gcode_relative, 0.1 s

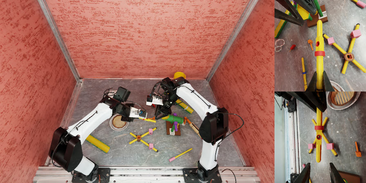R 272 -58 185, -32 50 -80, 91 -7 -41, 31. L 273 57 172, 11 -60 -79, -93 23 -30, 10. Camera -116 61 883, 63 -1 -77, 0 -100 1

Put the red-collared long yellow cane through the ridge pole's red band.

T1 G91 G1 X0.0 Y-0.3 Z0.2 A0.0 B0.0 C0.0 S31.1
T2 G91 G1 X0.0 Y0.0 Z0.0 A0.0 B0.0 C0.0 S0.0
